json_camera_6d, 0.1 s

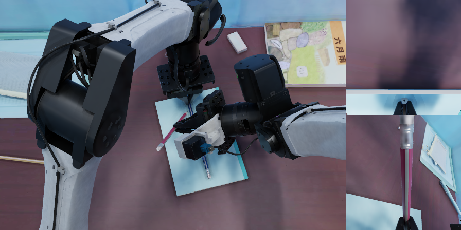R 15 22 685, -84 12 53, -30 -92 -26, 6. L 32 -35 764, 9 53 84, 97 -22 4, 6. Camera 699, -7 -42 -91
{"right": {"position": [0.015, 0.022, 0.685], "rotation": [-0.454, 0.380, -0.806, -0.300, -0.917, -0.263], "gripper": 0.006}, "left": {"position": [0.032, -0.035, 0.764], "rotation": [-0.211, -0.818, 0.535, 0.974, -0.225, 0.039], "gripper": 0.006}}

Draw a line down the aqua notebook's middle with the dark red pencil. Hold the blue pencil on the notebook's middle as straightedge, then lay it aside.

{"right": {"position": [0.023, 0.033, 0.689], "rotation": [-0.467, 0.363, -0.806, -0.288, -0.924, -0.250], "gripper": 0.000}, "left": {"position": [0.032, -0.038, 0.769], "rotation": [-0.226, -0.823, 0.522, 0.969, -0.244, 0.035], "gripper": 0.000}}
